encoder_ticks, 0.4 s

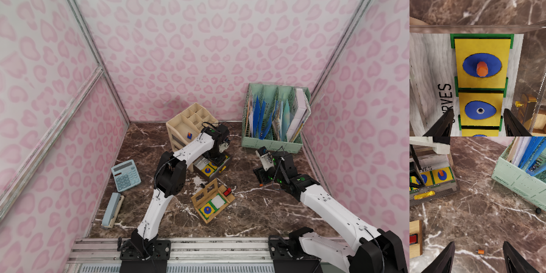R joints 20 63 40 -23 1 -7, 301 -198 152, 67 23 -71, 41 -91 9, 64. L joints -37 135 121 -69 1 6, 387 10 71, 8 -8 -99, -68 -73 0, 61. Camera -117 55 887, 64 1 -77, 0 -100 -1
2280,2764,2508,1790,2057,1964,64,1630,3582,3422,1261,2057,2113,61

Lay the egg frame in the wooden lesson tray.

2280,2764,2508,1790,2057,1964,64,1629,3587,3404,1283,2060,2118,62
